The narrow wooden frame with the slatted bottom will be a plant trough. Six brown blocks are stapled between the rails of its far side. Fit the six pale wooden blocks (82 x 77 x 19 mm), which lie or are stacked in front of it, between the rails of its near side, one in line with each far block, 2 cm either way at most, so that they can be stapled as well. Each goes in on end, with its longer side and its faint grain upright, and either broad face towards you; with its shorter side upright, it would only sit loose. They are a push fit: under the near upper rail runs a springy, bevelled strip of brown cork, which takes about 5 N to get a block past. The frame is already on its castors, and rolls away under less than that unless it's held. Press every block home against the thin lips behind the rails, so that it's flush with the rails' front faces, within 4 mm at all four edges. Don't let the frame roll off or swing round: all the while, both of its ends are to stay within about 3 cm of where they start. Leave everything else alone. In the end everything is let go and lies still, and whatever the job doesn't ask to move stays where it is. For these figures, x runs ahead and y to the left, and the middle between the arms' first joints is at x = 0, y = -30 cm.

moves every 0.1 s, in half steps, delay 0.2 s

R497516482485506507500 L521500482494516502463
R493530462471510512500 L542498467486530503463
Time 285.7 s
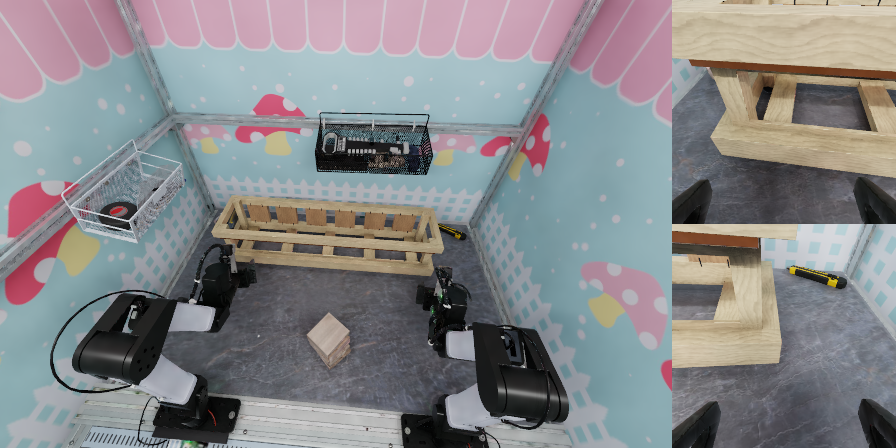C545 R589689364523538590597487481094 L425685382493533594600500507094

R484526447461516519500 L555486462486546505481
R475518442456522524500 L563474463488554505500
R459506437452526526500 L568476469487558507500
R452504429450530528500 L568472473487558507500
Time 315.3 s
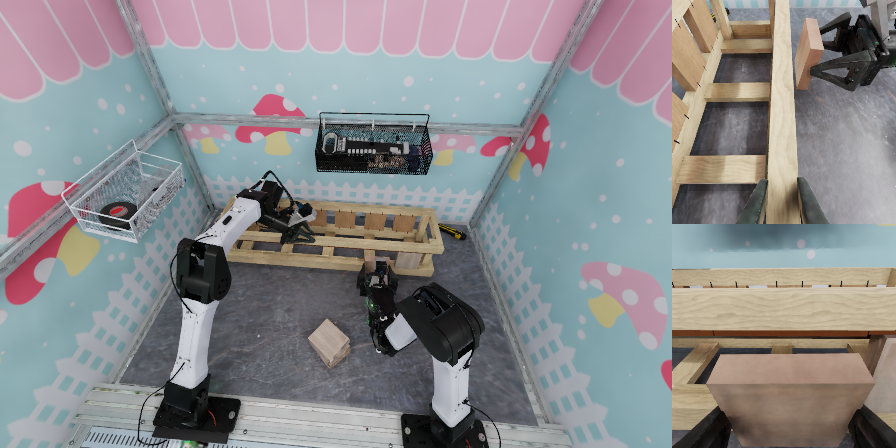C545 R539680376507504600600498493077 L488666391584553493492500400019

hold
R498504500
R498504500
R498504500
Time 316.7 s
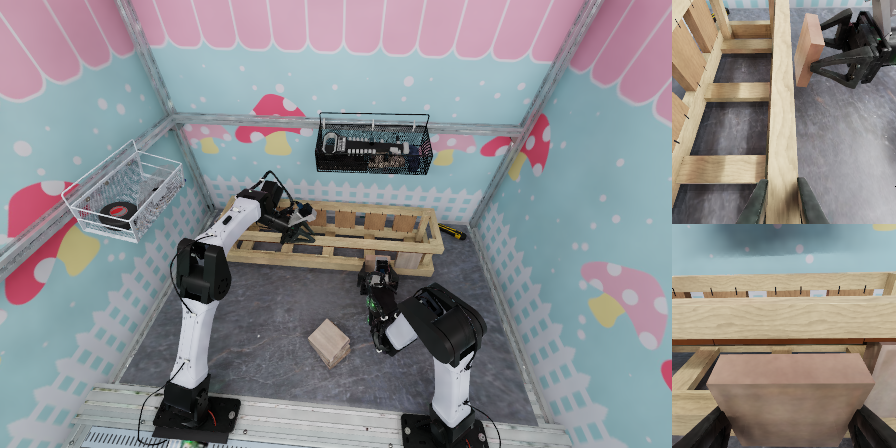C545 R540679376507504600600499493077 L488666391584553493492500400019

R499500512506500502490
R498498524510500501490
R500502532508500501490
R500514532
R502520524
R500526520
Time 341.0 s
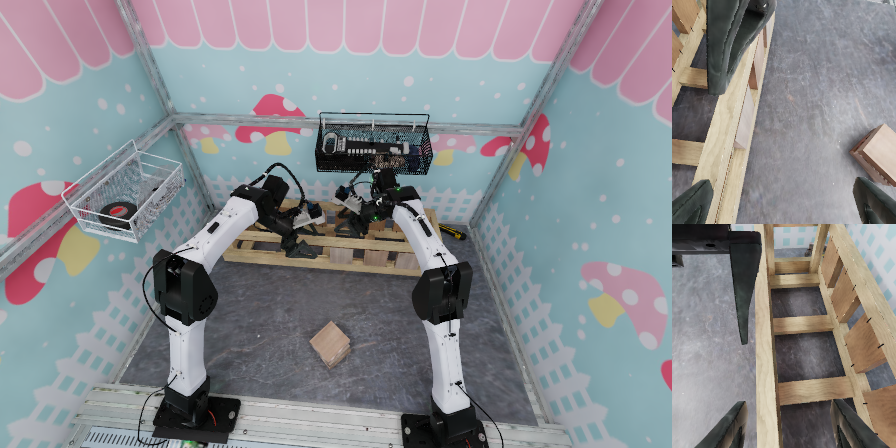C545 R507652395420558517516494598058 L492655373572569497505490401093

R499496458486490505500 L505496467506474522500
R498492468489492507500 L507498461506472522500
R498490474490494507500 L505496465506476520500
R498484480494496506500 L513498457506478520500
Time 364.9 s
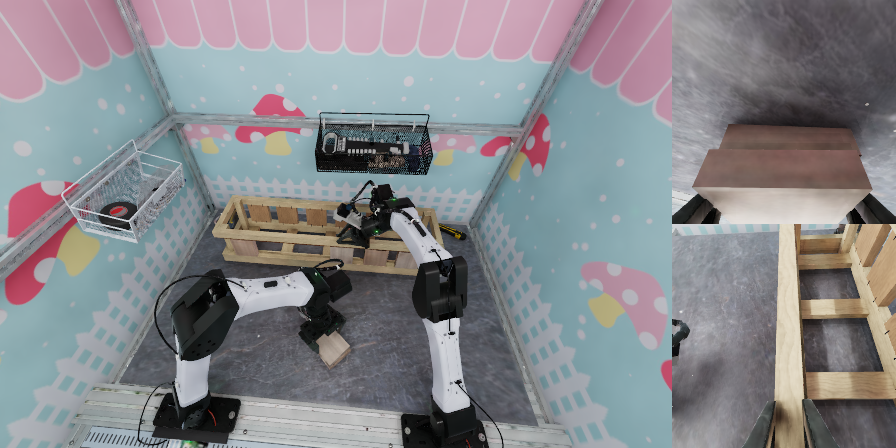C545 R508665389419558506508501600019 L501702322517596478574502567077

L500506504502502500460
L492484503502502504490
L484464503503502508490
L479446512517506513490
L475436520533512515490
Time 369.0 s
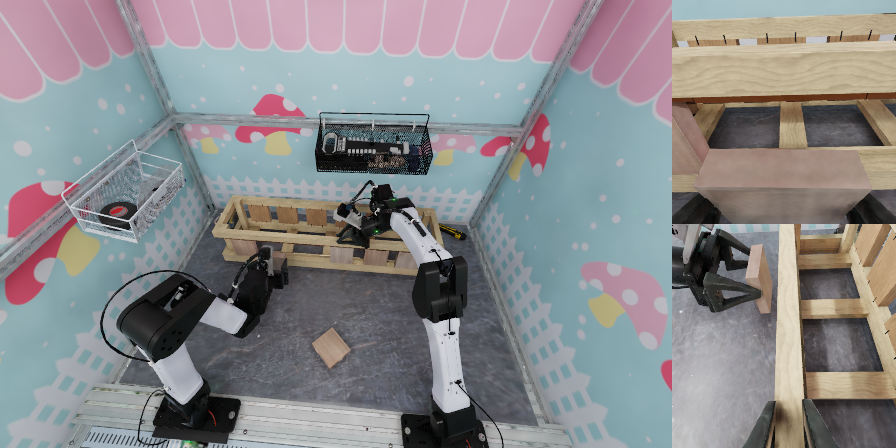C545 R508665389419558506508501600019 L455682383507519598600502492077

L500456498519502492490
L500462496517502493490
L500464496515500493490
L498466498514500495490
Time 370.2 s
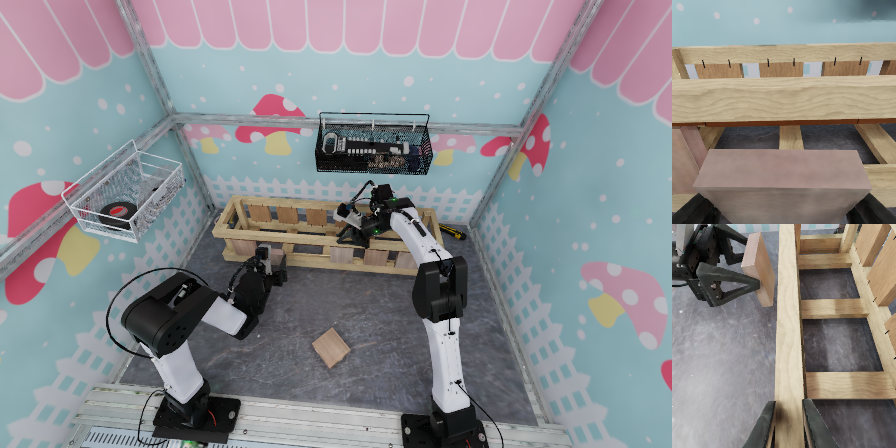C545 R508665389419558506508501600019 L455677383509509599600501491077

hold
hold
hold
hold
hold
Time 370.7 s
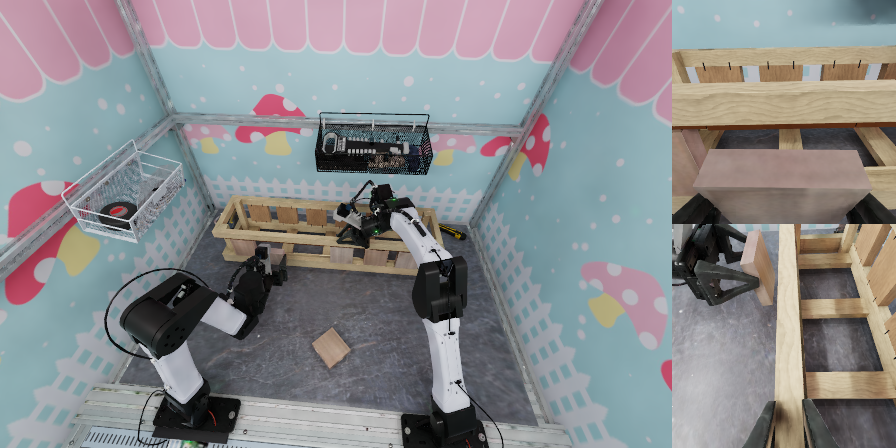C545 R508665389419558506508501600019 L455677383509509599600501491077

L500504500
hold
hold
hold
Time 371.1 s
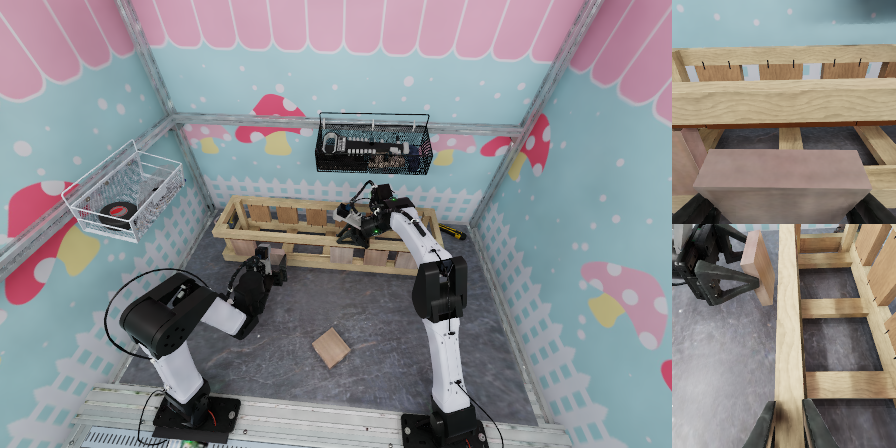C545 R508665389419558506508501600019 L455677383509510599600501491077

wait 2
L499500518504496498490
L499502534504492496490
L501500544504492496490
L503500544504496496490
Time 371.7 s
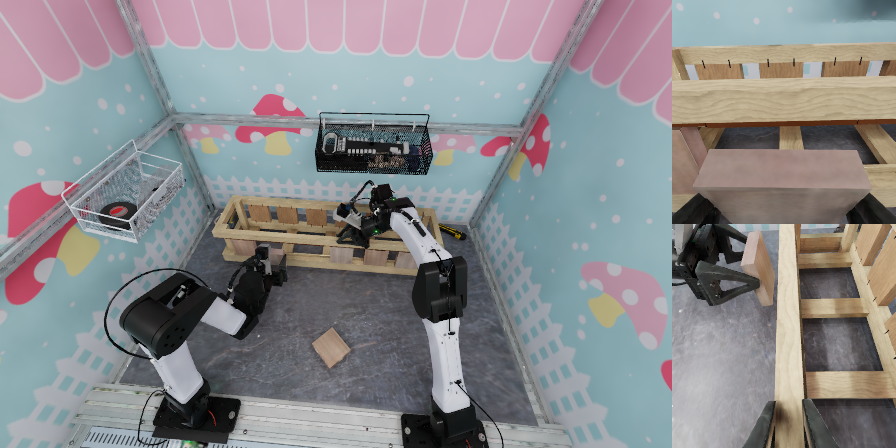C545 R508665389419558506508501600019 L455677384509510599600501491077

L503506534
L500518526
L501536516496498500490
L503546512490500503490
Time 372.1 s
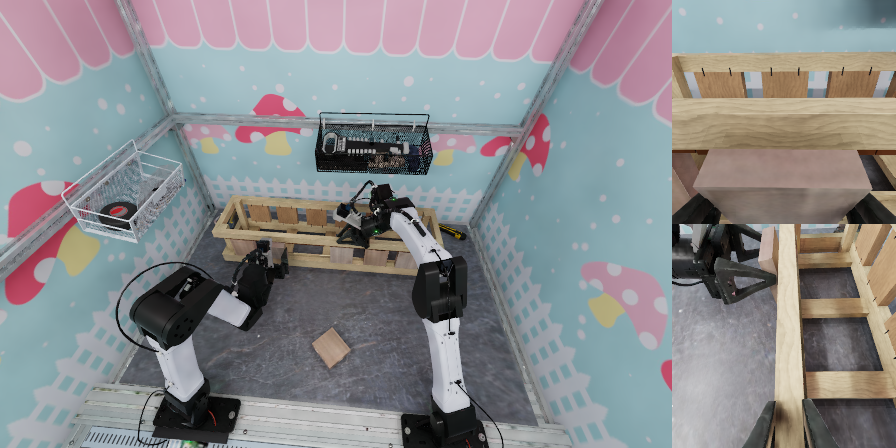C545 R508665389419558506508501600019 L455677390507508599600500493077

L503542510486500503490
L503544508478500504490
L503546508472500504490
L500550506466500507490
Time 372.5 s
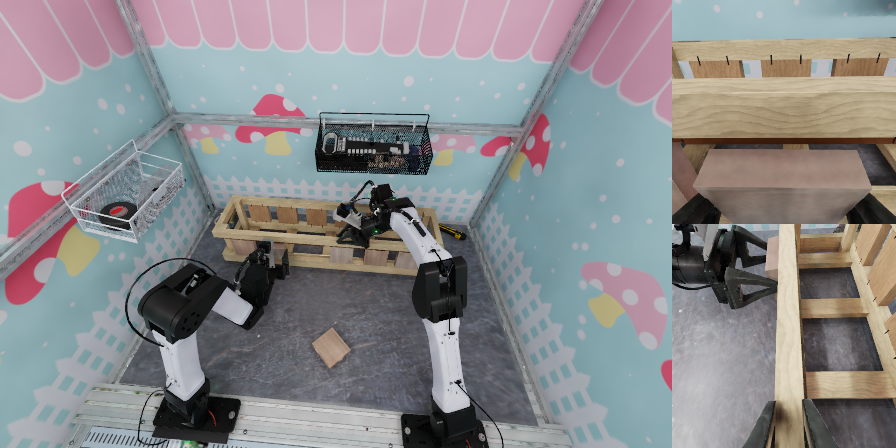C545 R508665389419558506508501600019 L455680391506511599600501494077

L500550504464500507490
L500548502462500507490
L500540506466500507490
L501532510470500504490
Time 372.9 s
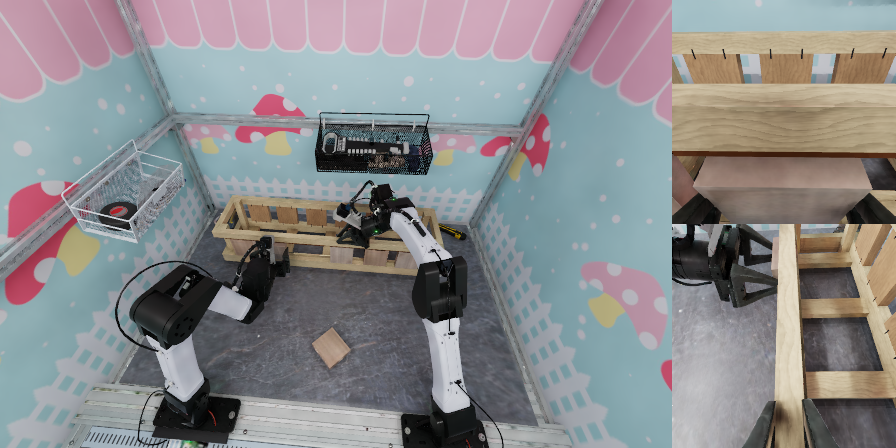C545 R508665389419558506508501600019 L455680393506518598600500494077

L503516516482502501490
L504502520492502501490
L504500520
L504498520500500498490
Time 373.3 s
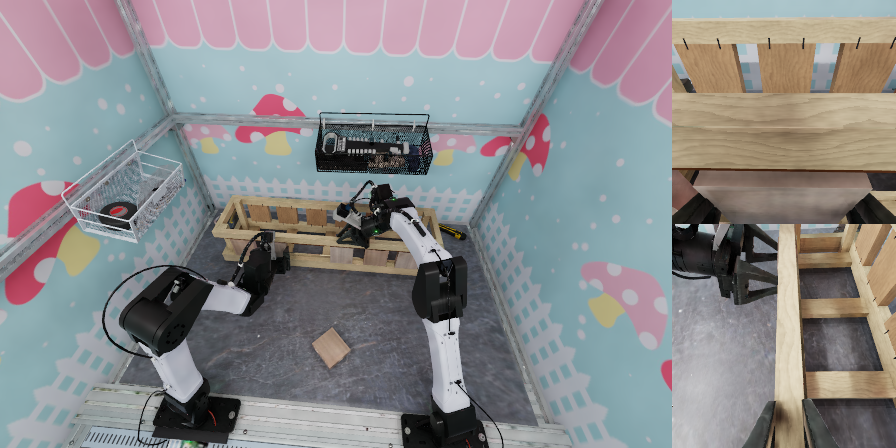C545 R508665389419558506508501600019 L455680394506526596600500494077

L503500516
L503500514
L501498514
L503498514
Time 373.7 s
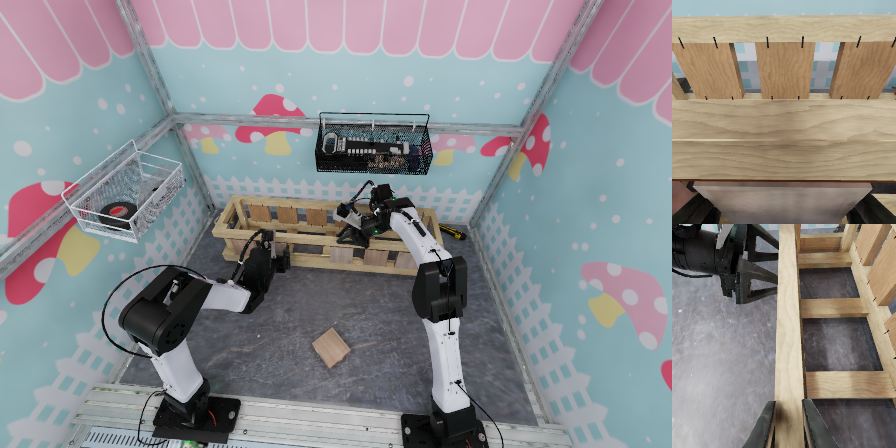C545 R507665389419558506508501600019 L455680395506527596600500493077

L503498514
L503498514
L503498512
L503498508
L502498506
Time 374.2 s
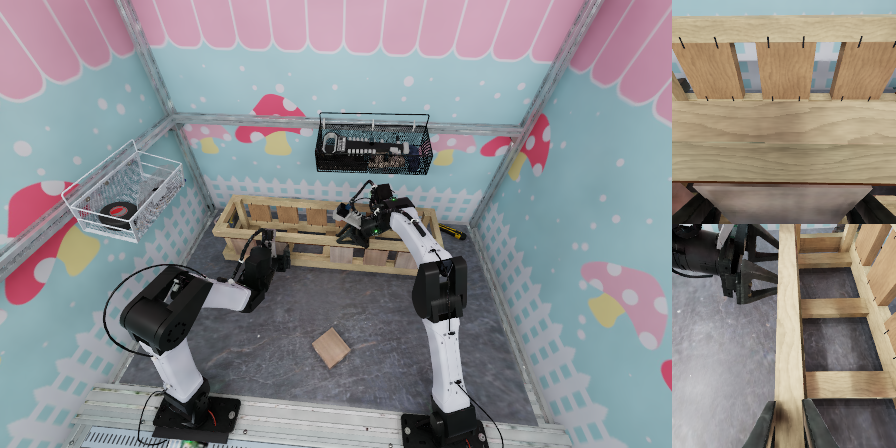C545 R507665390419558507509501600019 L455680396506527596600500493077

L502498506
L502498506
L502500506
L502498506
L502498506
L502498504
L502498504
L502498506
L502498504
L500504502500500500490
L500506500498500500490
L500506500498500500517
L500506500498500500517
L500506500498500500516
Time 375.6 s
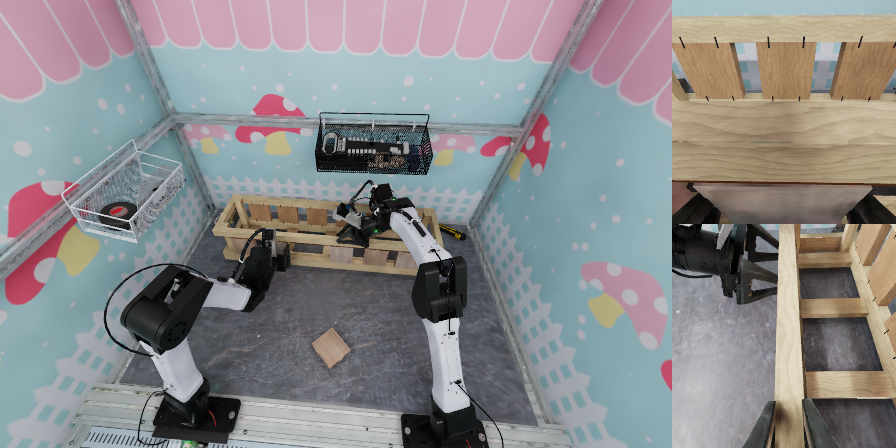C545 R507665390419558507509501600019 L455680396506527596600500493077

L498512494
L499516492
L499514492
L497514484
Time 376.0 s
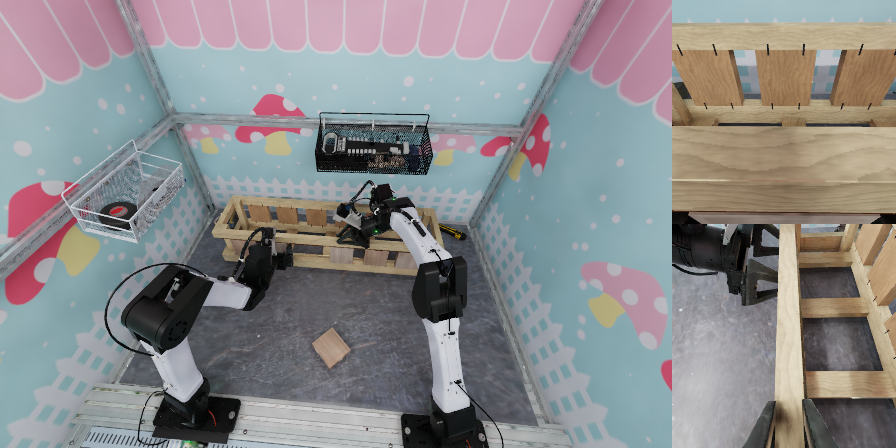C545 R508665389419559506508501600019 L455679397506526596600500493093

L494512476498498500500
L491522457492496501500
L490524443488496499500
L489518437476490496500
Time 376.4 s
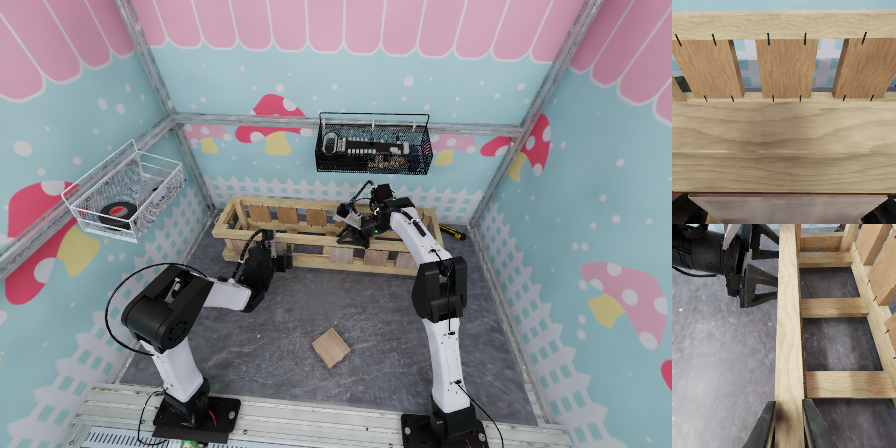C545 R508665389419559506508501600019 L454682395506529596600500494093

L495512436465484493500
L505510431457480489500
L508516425449476488500
L516514421447474486500
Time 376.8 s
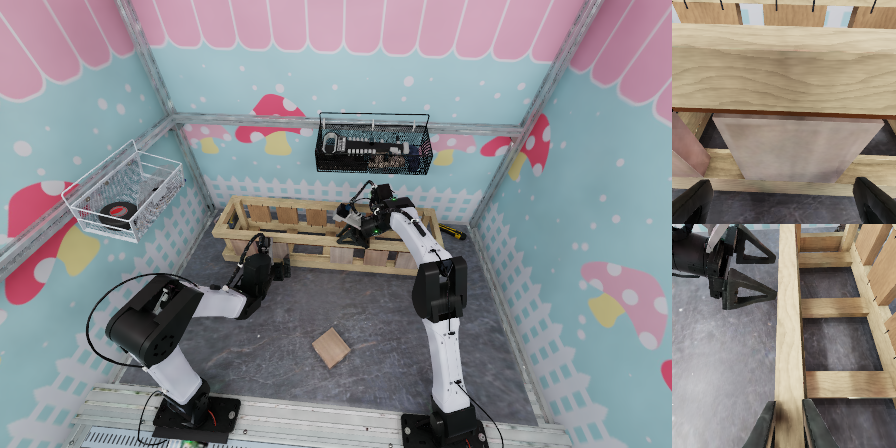C545 R508665389419559506508501600019 L454685387504539592600497497093

L519514414447472486500
L523518406447472486500
L524520400449472488500
L526518398451474490500
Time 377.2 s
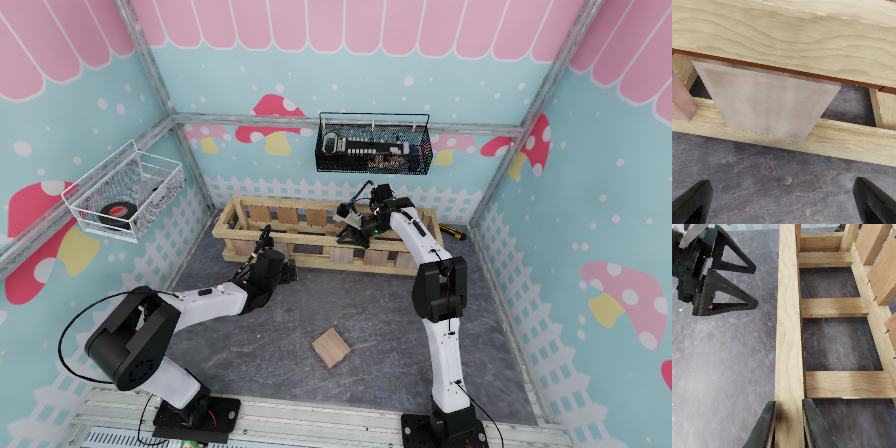C545 R508665389419559506508501600019 L460684378502558581599487507093

L528512399453474490500
L512506423465478495500
L516510425465480495500
L524518418461482495500
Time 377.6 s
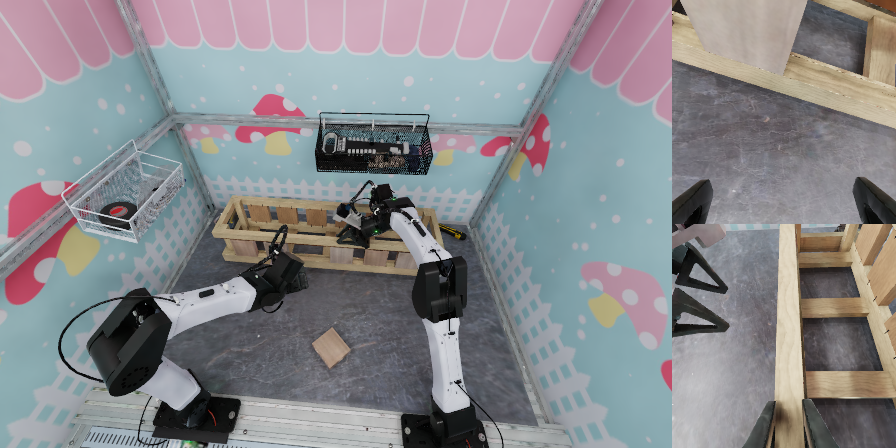C545 R508665389419559506508501600019 L468686366501574567596481519093

L524516426465486495500
L532516423463486493500
L532518419461484493500
L528516428466486497500
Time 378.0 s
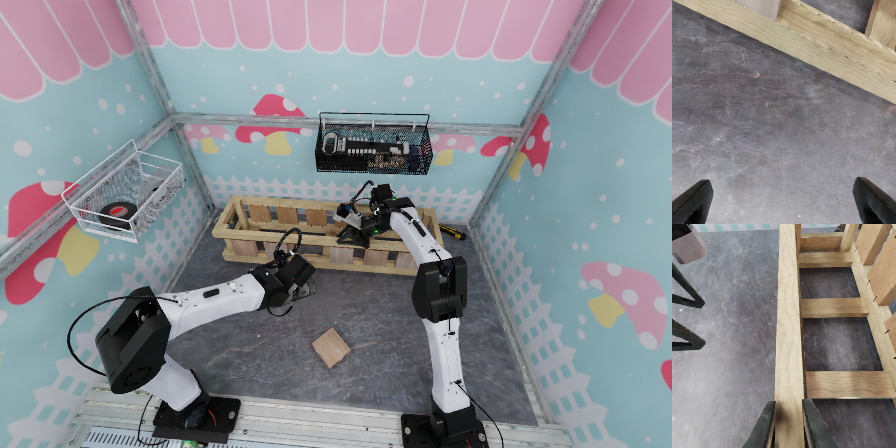C545 R508665389419559506508501600019 L475686357502583556594478528093

L536518421463488495500
L536518419461488495500
L529514430466488497500
L532514425463488495500
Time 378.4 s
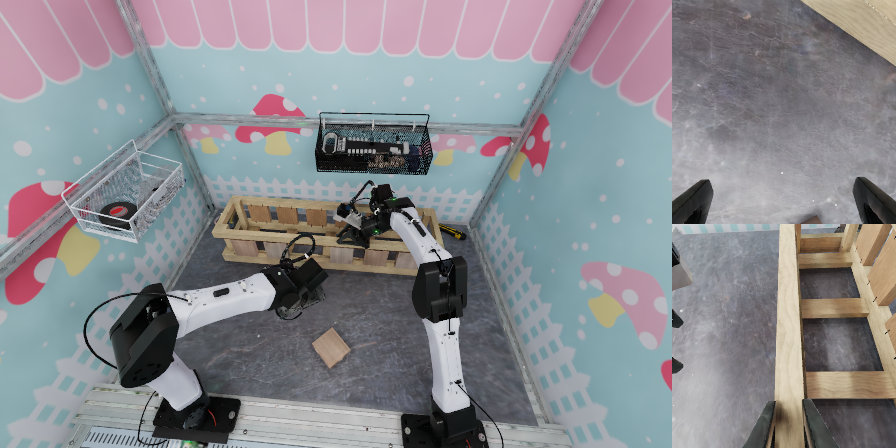C545 R508665389419558506508501600019 L482689349506590543590477536093

L534516421459488493500
L525514432466490497500
L528516428461490495500
L526514428459490495500
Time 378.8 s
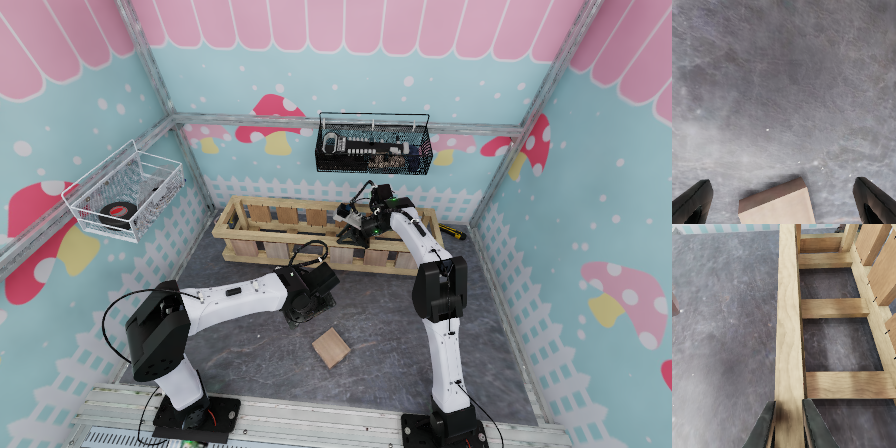C545 R508665389419558506508501600019 L490691341511595529587477544093

L521510438466492497500
L519512440466494499500
L516512445468494498500
L514512449470494500500
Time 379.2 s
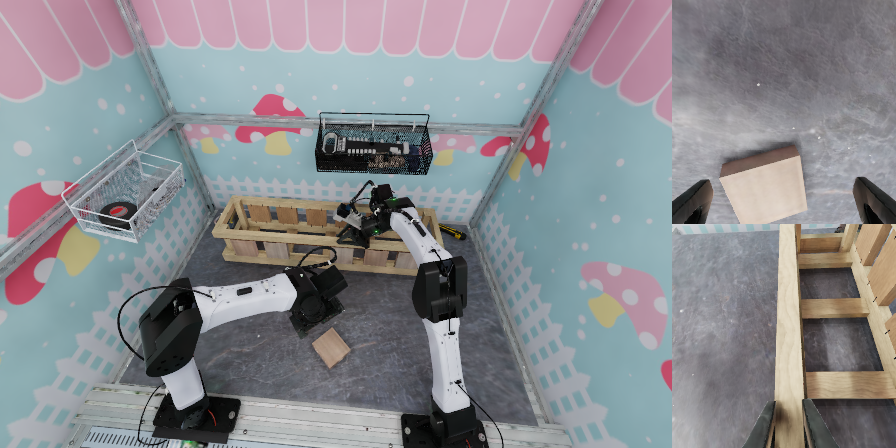C545 R508665389419558506508501600019 L497693334516598515583479551093

L510512451470494500500
L507508455470494500500
L503508460472496500500
L499506464474496502500
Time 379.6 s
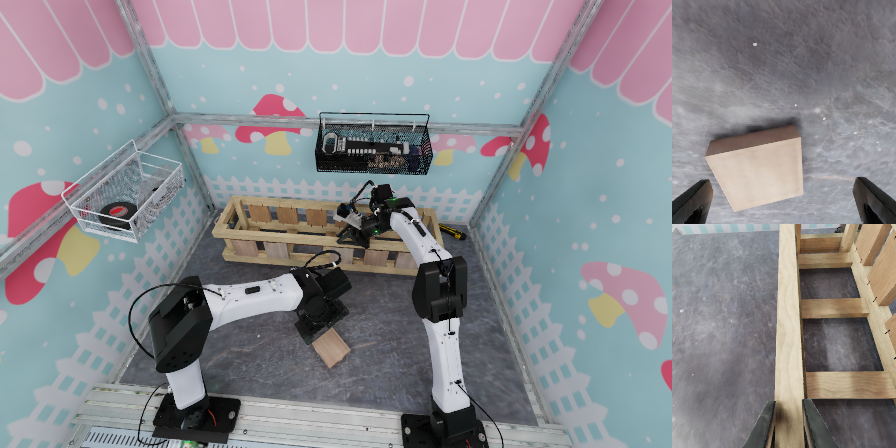C545 R508665389419558506508501600019 L501695329520598503580481556093

L495510466472496502500
L494512470472494500500
L490514473470492500500
L488510477476494502500
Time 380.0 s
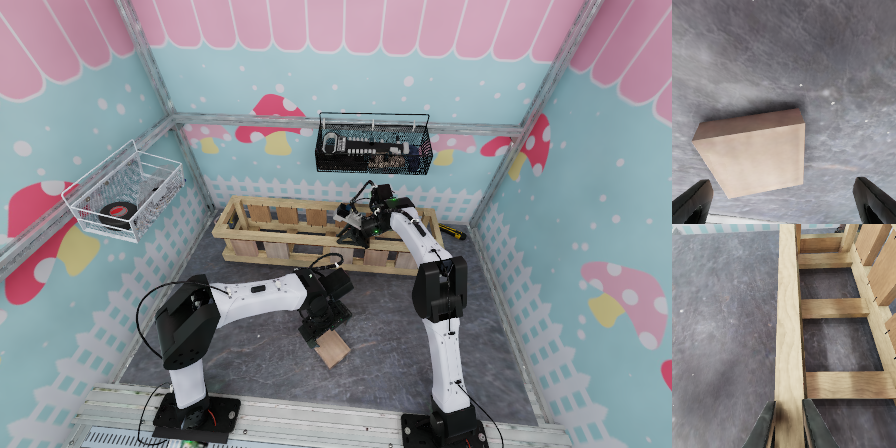C545 R508665389419558506508501600019 L504697326524597494579484559093

L486506479482496505500
L486504481489498507500
L485502483490498507500
L483502485493498509500
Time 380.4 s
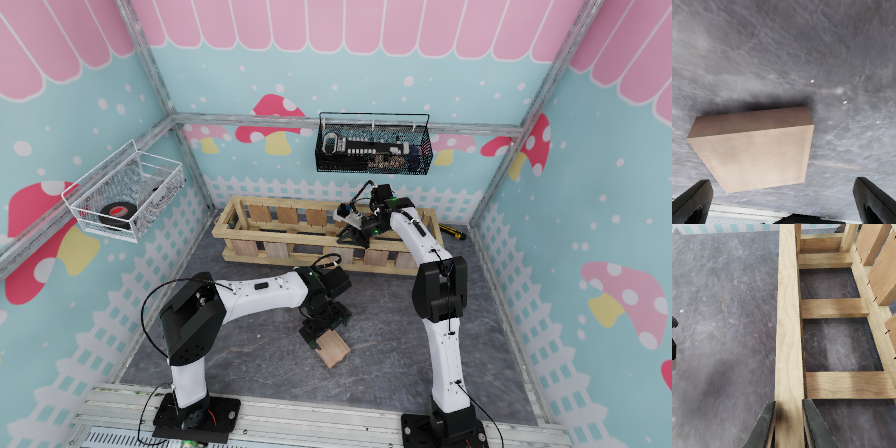C545 R508665389419558506508501600019 L504698325527595487577487563093

L483502485493498509500
L483502487493500509500
L487502489494500506500
L491502493496500504500
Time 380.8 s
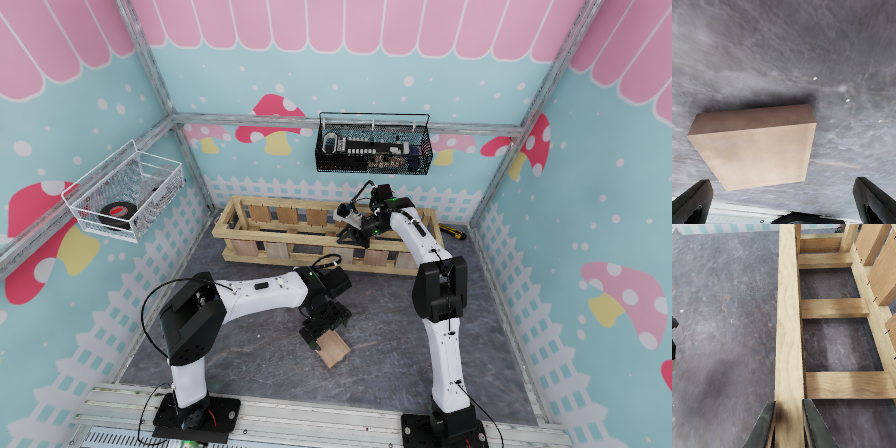C545 R508665389419558506508501600019 L504698324526595485577489563093

L496500496
hold
hold
hold
